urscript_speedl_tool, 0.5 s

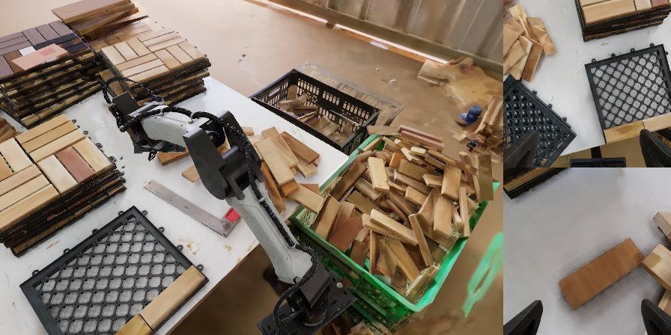R -245 643 671, 2 77 64, 100 -4 1, 93. L -443 424 184, -22 89 39, 84 -2 54, 94. Camera 727, 0 74 67, 100 0 0

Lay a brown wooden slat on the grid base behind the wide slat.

speedl(in_tool([0.001, -0.001, 0.057, -0.14, 0.01, 0.19]), a=5) # right
rq_move(1) # right
speedl(in_tool([0.000, 0.000, 0.000, 0.00, 0.00, 0.00]), a=5) # left
rq_move(0) # left
